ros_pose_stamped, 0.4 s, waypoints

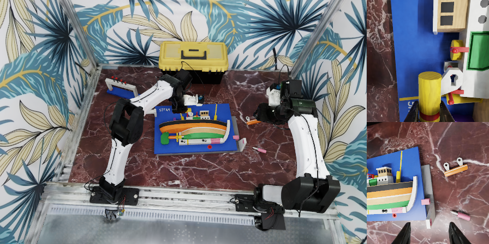R 300 -280 224, 43 21 -88, -2 -97 -25, 43. L 405 38 76, 13 -22 -97, -99 -11 -11, 23. Camera -179 10 979, 50 2 -87, 5 -100 1
right_pose: {position: {x: 0.3001, y: -0.2800, z: 0.2236}, orientation: {x: -0.968, y: 0.037, z: -0.219, w: 0.119}}
right_gripper: {position: 0.0435}
left_pose: {position: {x: 0.4053, y: 0.0378, z: 0.0764}, orientation: {x: 0.734, y: -0.667, z: 0.124, w: 0.036}}
left_gripper: {position: 0.0230}

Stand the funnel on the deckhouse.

right_pose: {position: {x: 0.2999, y: -0.2800, z: 0.2236}, orientation: {x: -0.968, y: 0.037, z: -0.218, w: 0.119}}
right_gripper: {position: 0.0426}
left_pose: {position: {x: 0.4060, y: 0.0380, z: 0.0728}, orientation: {x: 0.733, y: -0.668, z: 0.124, w: 0.036}}
left_gripper: {position: 0.0000}
